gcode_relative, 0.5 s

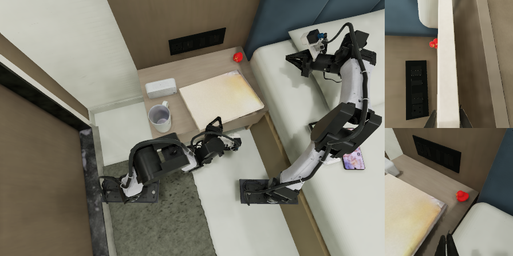R 474 -320 230, 51 74 -44, 82 -58 -2, 0. L 287 -71 57, 90 -34 -27, -28 1 -96, 20. Camera -28 37 881, 33 0 -95, 1 -100 0

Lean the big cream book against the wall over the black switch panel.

T2 G91 G1 X42.1 Y1.4 Z99.0 A-9.3 B17.7 C-3.8 S0.0
